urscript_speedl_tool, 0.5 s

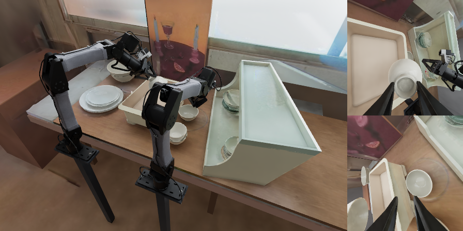R 84 677 860, -12 72 69, 58 61 -54, 34. L -118 587 923, 69 71 16, 70 -58 -42, 46. Camera 850, -1 68 73, 100 1 0

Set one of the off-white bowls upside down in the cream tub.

speedl(in_tool([-0.001, 0.066, 0.046, -0.39, 0.14, -0.16]), a=5) # right
rq_move(161) # right
speedl(in_tool([-0.034, 0.012, 0.041, 0.59, -0.07, 0.34]), a=5) # left
rq_move(253) # left
